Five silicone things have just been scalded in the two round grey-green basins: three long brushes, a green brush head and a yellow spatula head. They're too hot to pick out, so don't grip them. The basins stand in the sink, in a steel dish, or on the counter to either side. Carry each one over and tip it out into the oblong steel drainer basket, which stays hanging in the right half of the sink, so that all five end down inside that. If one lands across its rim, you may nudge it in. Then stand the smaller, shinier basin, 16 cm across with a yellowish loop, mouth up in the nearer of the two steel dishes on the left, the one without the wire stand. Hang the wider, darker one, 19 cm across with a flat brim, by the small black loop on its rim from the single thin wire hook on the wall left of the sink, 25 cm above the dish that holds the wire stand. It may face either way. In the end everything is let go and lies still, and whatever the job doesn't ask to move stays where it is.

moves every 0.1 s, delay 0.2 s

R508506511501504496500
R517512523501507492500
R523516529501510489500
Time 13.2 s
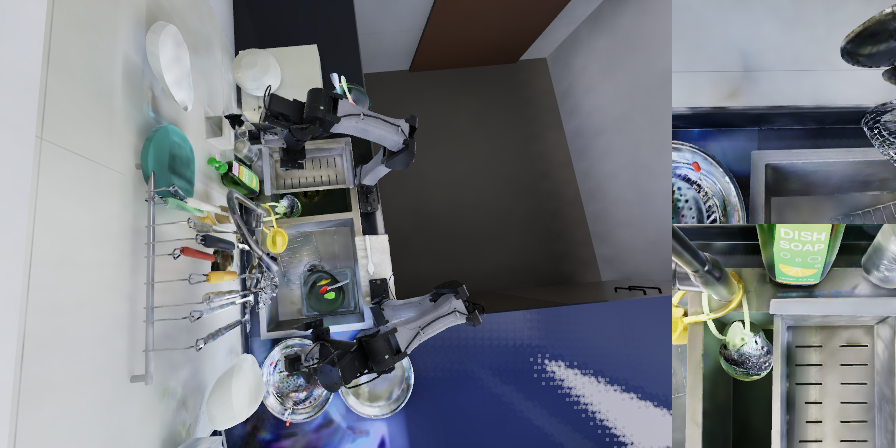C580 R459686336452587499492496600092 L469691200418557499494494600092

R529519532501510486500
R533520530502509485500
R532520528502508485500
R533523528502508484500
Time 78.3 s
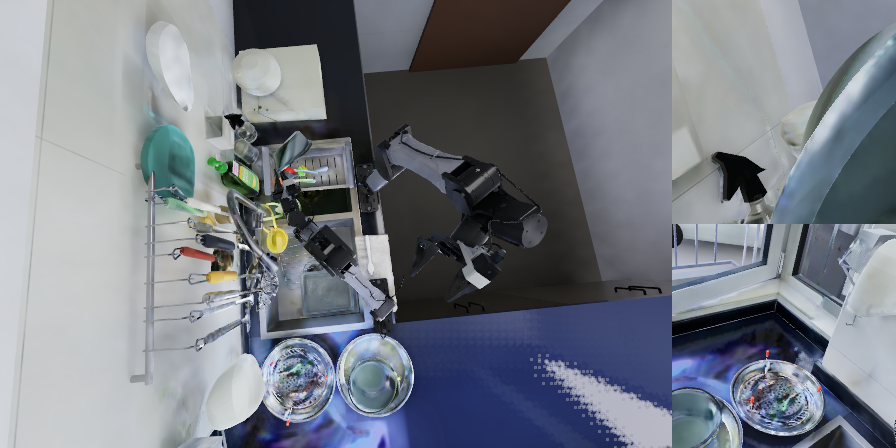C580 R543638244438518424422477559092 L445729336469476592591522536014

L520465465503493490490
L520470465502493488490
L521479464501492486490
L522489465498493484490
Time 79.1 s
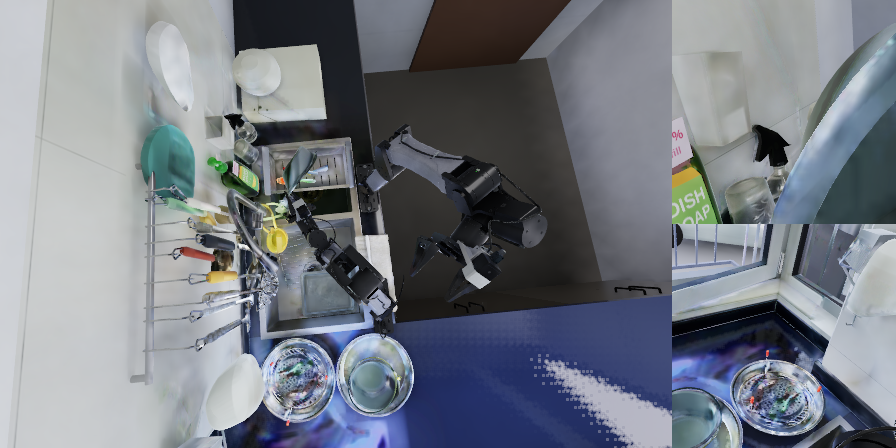C580 R543638244438518424422477559092 L457713312452478585586504550014

L517535465487493469490
L516545468485493468490
L516549466485493466490
L517554464485492464490
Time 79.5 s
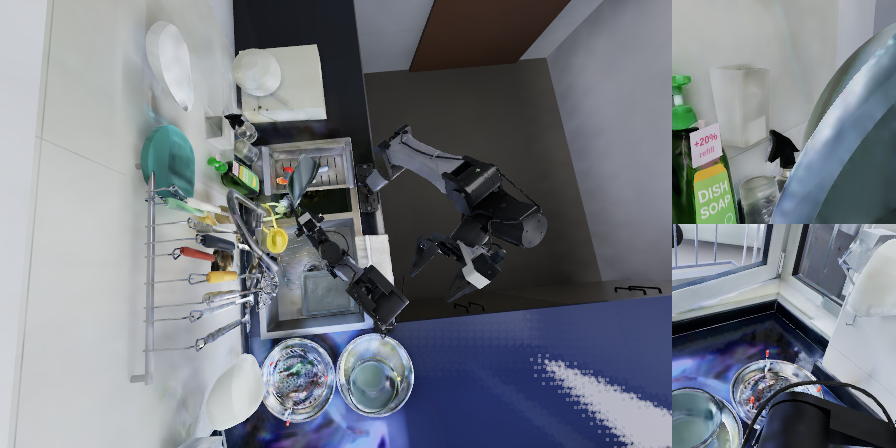C580 R543638244438518424422477559092 L463707300444482581583492556014

L516557468484493466490
L517559465485492465490
L518563462484492463490
L515564470484494467490
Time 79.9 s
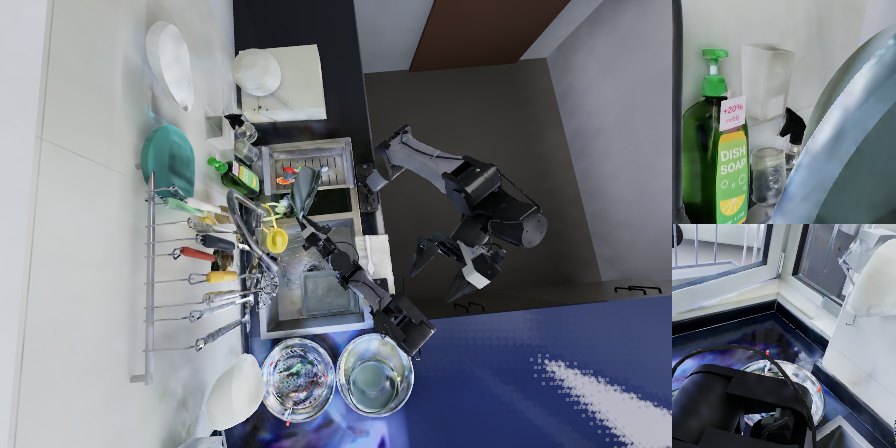C580 R543638244438518424422477559092 L468706292437490577577479560014

L512562477484495471490
L513566473484494468490
L518568462484491463490
L519558464486492468490
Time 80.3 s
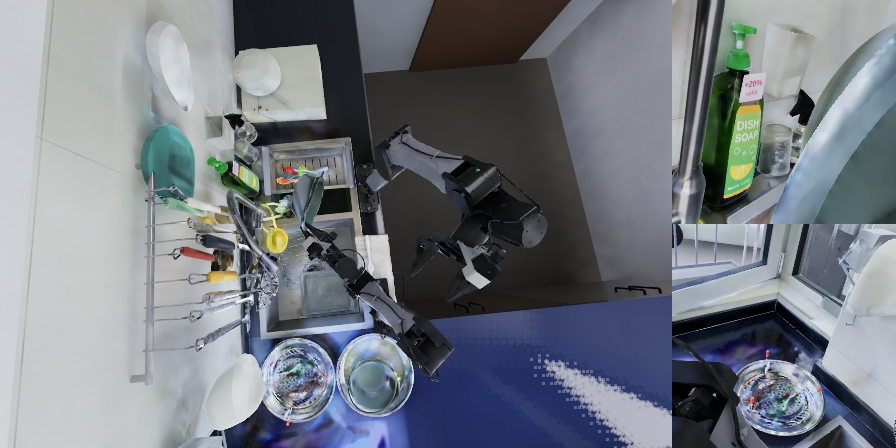C580 R543638244438518424422477559092 L471707285433500574570468564014

L519558459487490467490
L514565469484493470490
L517566462484491466490
L522560456486488465490
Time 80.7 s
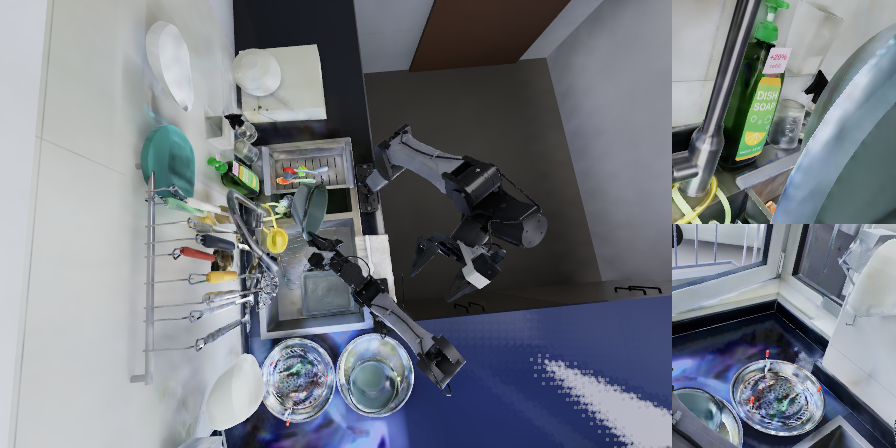C580 R543638244438518424422477559092 L475708277429510570560457567014

L527554448488485463490
L523546458489488469490
L524544456489487469490
L527548452488486466490
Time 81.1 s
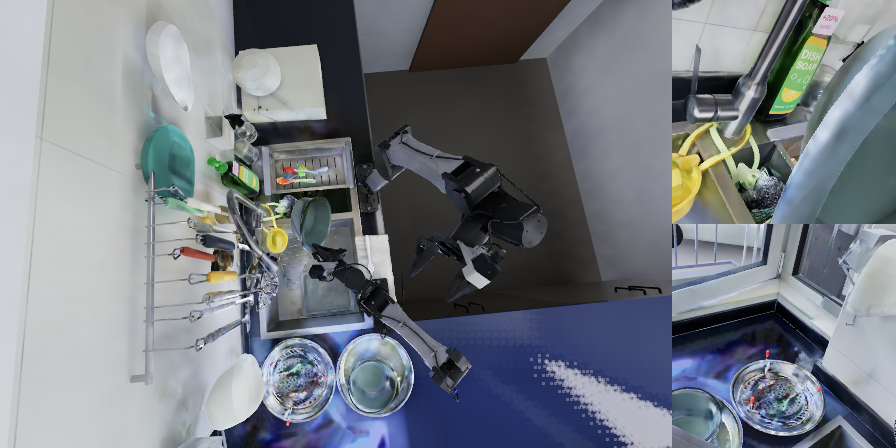C580 R543638244438518424422477559092 L480712266426525562543446573014

L527546456488488470490
L530539452490487471490
L534540450490485470490
L532540454490487471490
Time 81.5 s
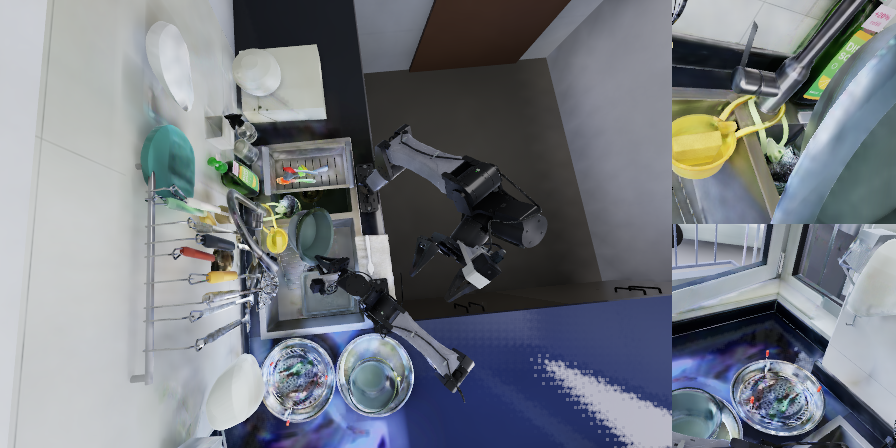C580 R543638244438518424422477559092 L482713259424535555528441576014

L536539452491486471490
L539539447491484471490
L538539454491486473490
L541537452492484473490
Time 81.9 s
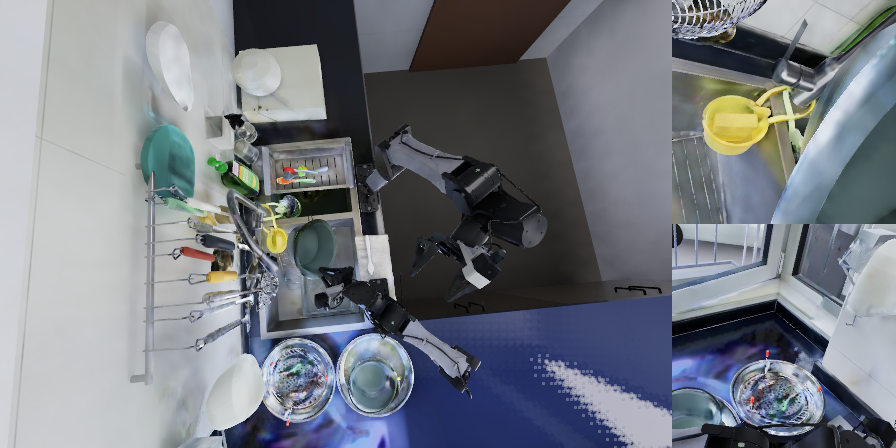C580 R543638244438518424422477559092 L486712249423544546510437577014

L543538449493482471490
L539536454492484474490
L541535454494482475490
L545536456495482474490
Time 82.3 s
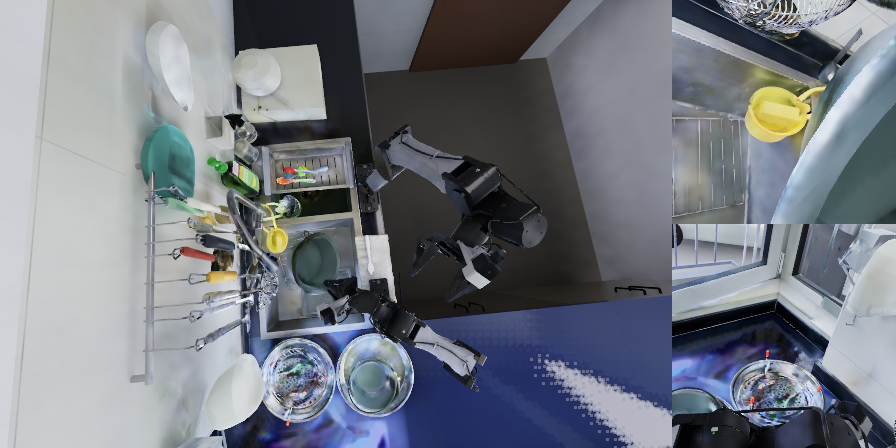C580 R543638244438518424422477559092 L490712237421553531486435575014

L546535451496478475490
L546533448497475476490
L545534454498475477490
L544536460500476477490
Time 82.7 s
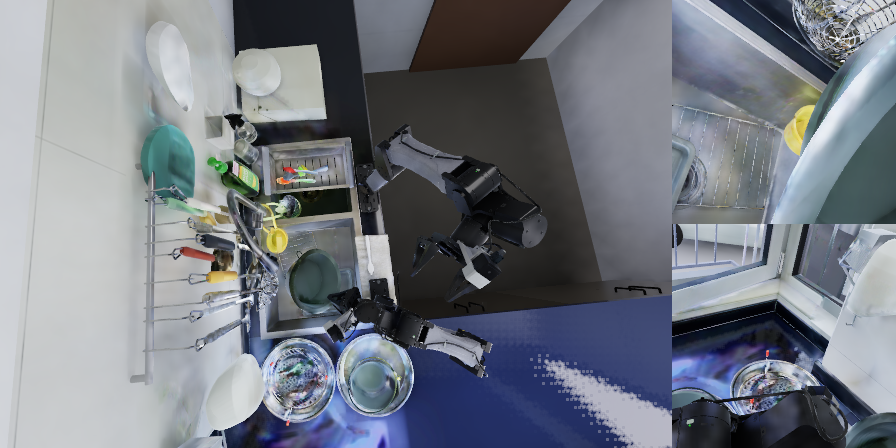C580 R543638244438518424422477559092 L493713229421558519469435569014

L540536468502478478490
L538534467503476480490
L533533473505477483490
L530534478507479484490
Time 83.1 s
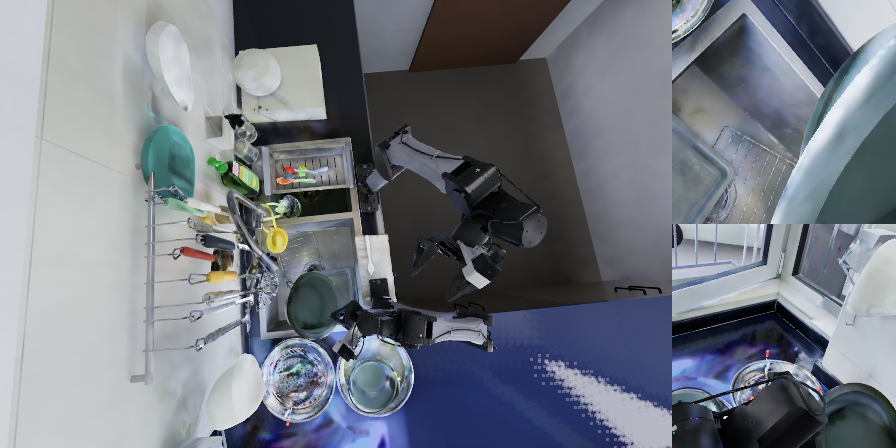C580 R543638244438518424422477559092 L495714214422562493444436553014

L524536480509479486490
L518538478510477487490
L509540479512478490490
L502540479513479492490
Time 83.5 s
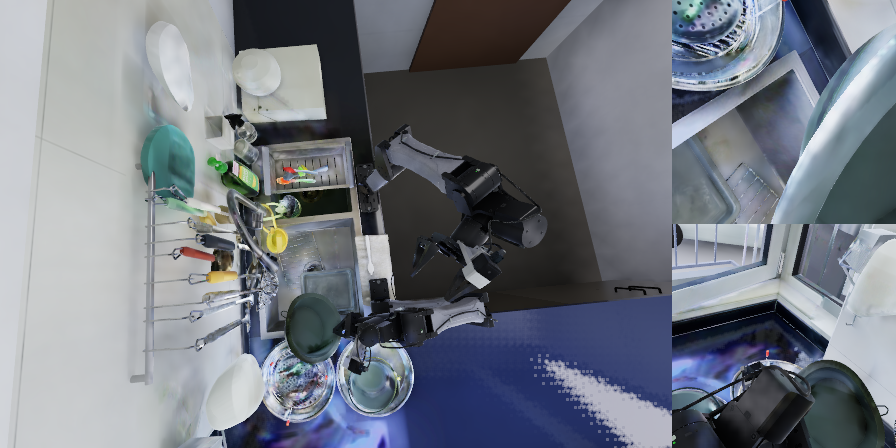C580 R543638244438518424422477559092 L495715205425561476434433533014

L496538476514480496490
L490535476515483500490
L495531487513490499490
L490529491514494502490
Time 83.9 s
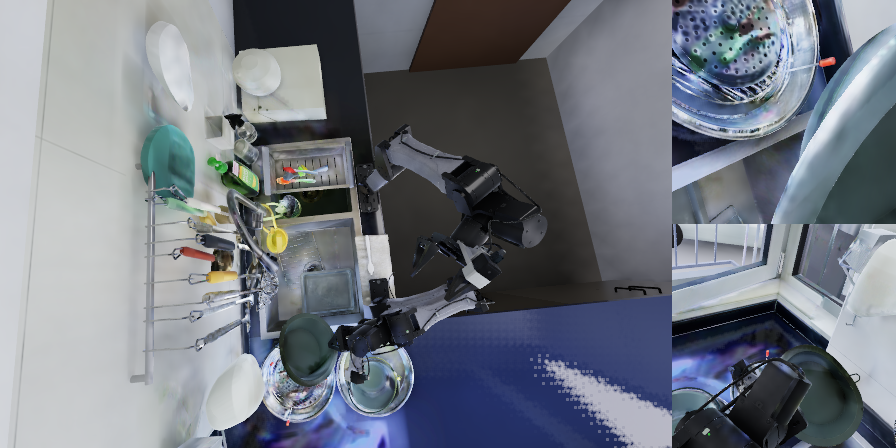C580 R543638244438518424422477559092 L490718195430561464431429514014

L485527492515496506490
L488530494515497504490
L484530493516499505490
L479526494517501509490
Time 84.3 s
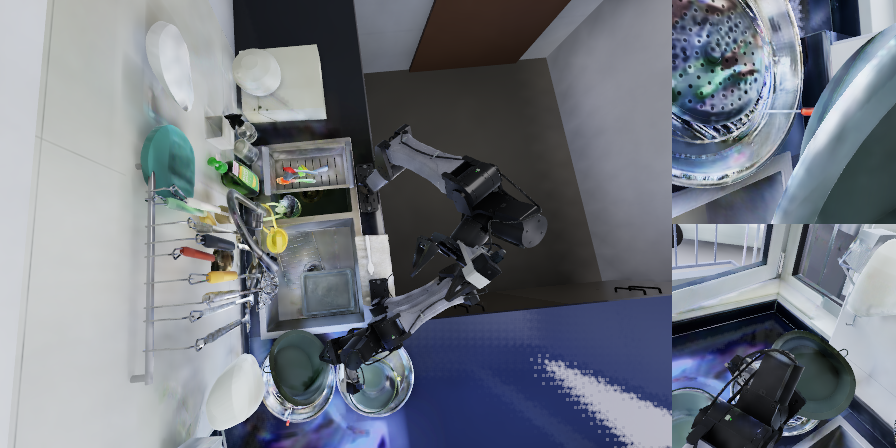C580 R543638244438518424422477559092 L482720185428555458440420499014

L475524493517502512490
L473523496517504513490
L473518500516506514490
L473513501516507515490
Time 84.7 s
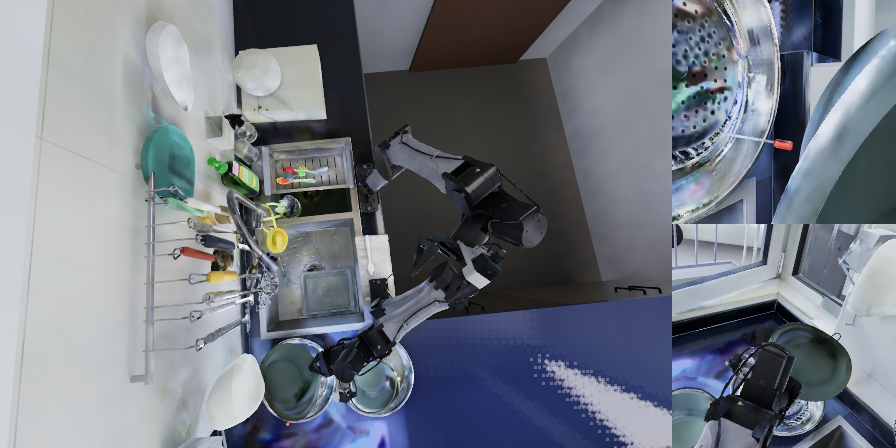C580 R543638244438518424422477559092 L473723179422549461450414490014

L484512506513506510490
L486512508512506508490
L489514509512506506490
L489520508513506504490
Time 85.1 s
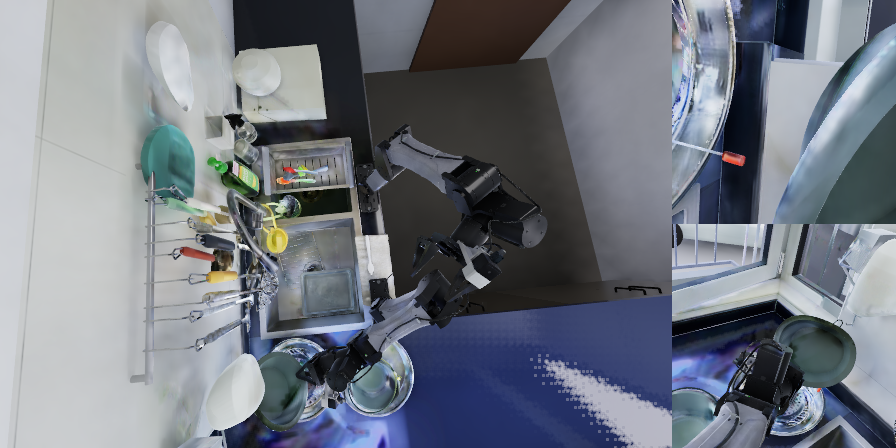C580 R543638244438518424422477559092 L463721175413536466468407485014

L496524510513505500490
L498523511512504499490
L500523511512504498490
L499526511512504497490
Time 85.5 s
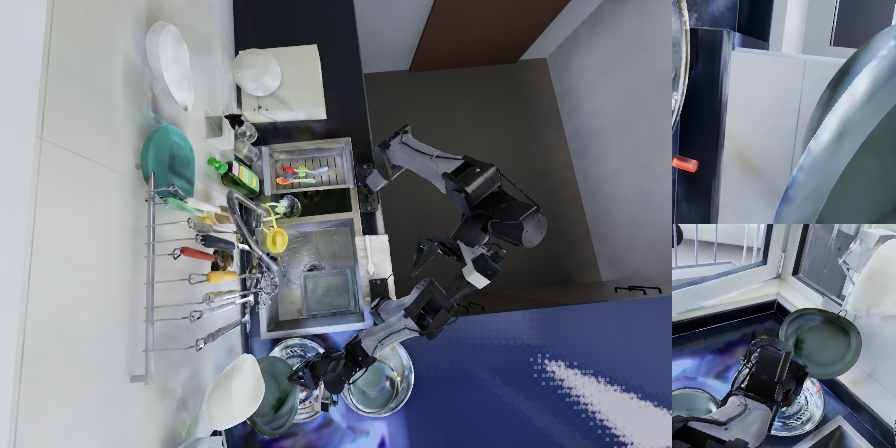C580 R543638244438518424422477559092 L457719173409527469477404483014

L499529511513504496490
L500528511512504495490
L500528512512504495490
L500527512512505495490
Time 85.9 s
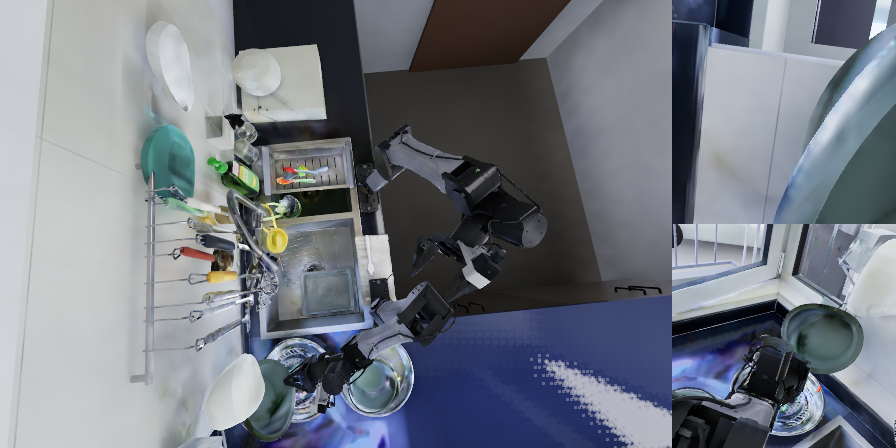C580 R543638244438518424422477559092 L455718172407523470482404480014

L502528513511505494490
L504528513510504493490
L506527514510504492490
L507529514510504491490
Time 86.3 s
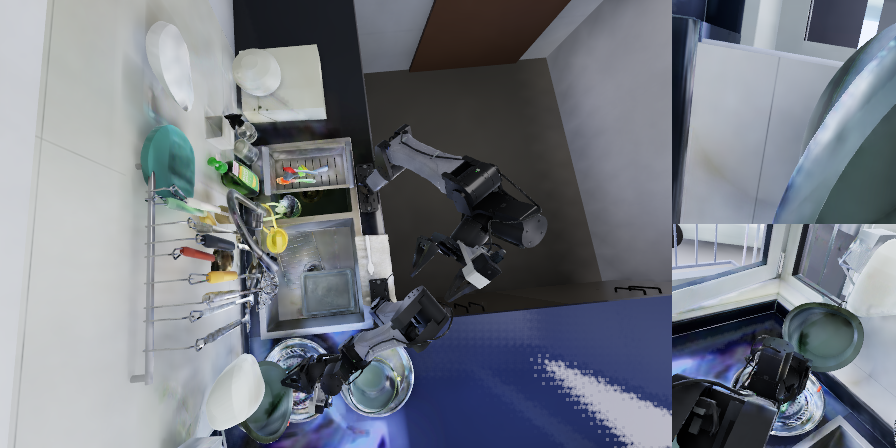C580 R543638244438518424422477559092 L453718171406520471486403479014

L507531514510504490490
L507532514510504489490
L507532513510503489490
L507530511509502490490
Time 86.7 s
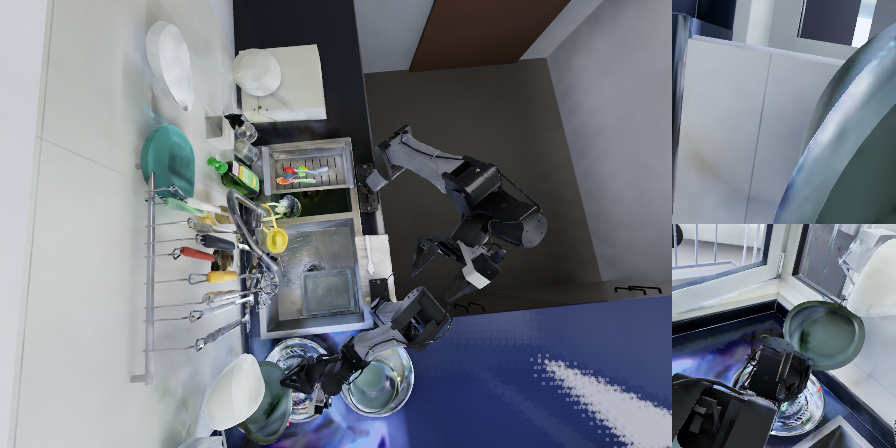C580 R543638244438518424422477559092 L453717172406519472487403478014

L507527508508501490490
L506522506507501491490
L505517504506500493490
L504512503504500495490
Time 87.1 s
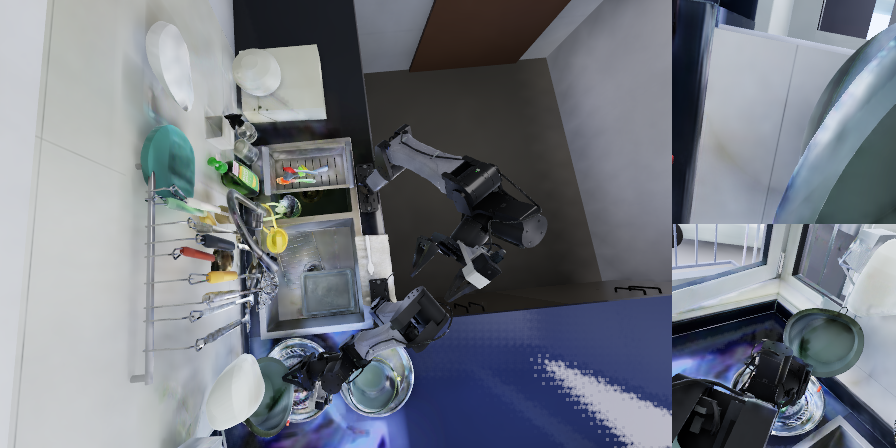C580 R543638244438518424422477559092 L454721174406523475483405475014

L503507502502500496490
L502504501
hold
hold
